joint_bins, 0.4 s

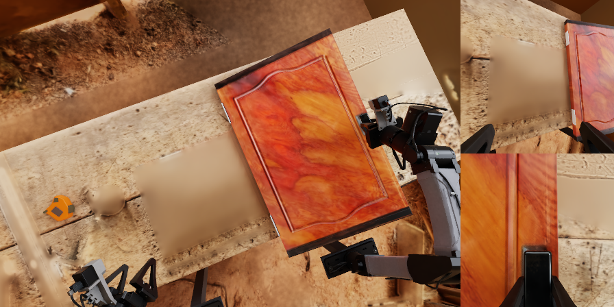R joints -20 109 94 -47 -5 -24, 452 -448 139, 47 -6 -88, 6 -99 10, 27. L joints 17 85 101 -79 33 0, 327 308 308, 52 -40 -75, 2 -88 47, 91. Camera 490 54 917, 2 -7 -100, -33 -94 6

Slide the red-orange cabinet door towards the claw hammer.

127 129 127 127 128 127 0 128 128 128 128 128 128 255
